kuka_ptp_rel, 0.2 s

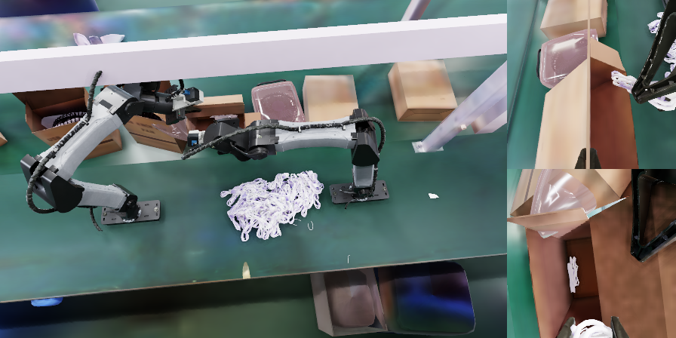R joints 83 108 99 -39 42 -29, 170 67 260, 73 41 -55, 63 -11 77, 27. L joints -38 74 73 -44 29 48, 224 122 282, 19 -75 -63, -96 0 -28, 2. Camera -306 -7 1048, 39 -3 -92, -9 -100 -1

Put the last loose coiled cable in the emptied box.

R: PTP_REL {A1 -0.14, A2 -0.05, A3 -0.08, A4 0.13, A5 0.05, A6 -0.15}
R: GRIP(0.0)
L: PTP_REL {A1 -0.29, A2 -0.05, A3 -0.07, A4 0.14, A5 -0.20, A6 -0.24}
L: GRIP(0.0)
